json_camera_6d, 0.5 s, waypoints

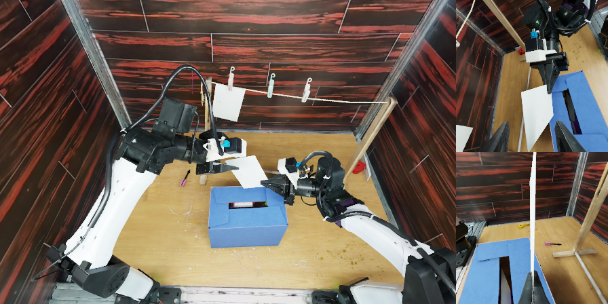R 111 93 730, -97 -8 24, 22 -73 64, 1. L 16 15 608, 82 17 55, -5 97 -23, 49. Camera 893, 0 -63 -78
{"right": {"position": [0.111, 0.093, 0.730], "rotation": [-0.128, -0.673, -0.728, 0.224, -0.735, 0.640], "gripper": 0.001}, "left": {"position": [0.016, 0.015, 0.608], "rotation": [0.573, -0.158, -0.804, -0.047, 0.973, -0.225], "gripper": 0.049}}

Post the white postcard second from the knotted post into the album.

{"right": {"position": [0.081, 0.081, 0.716], "rotation": [0.078, -0.549, -0.832, -0.008, -0.835, 0.550], "gripper": 0.000}, "left": {"position": [0.016, 0.016, 0.608], "rotation": [0.573, -0.150, -0.806, -0.047, 0.976, -0.215], "gripper": 0.051}}
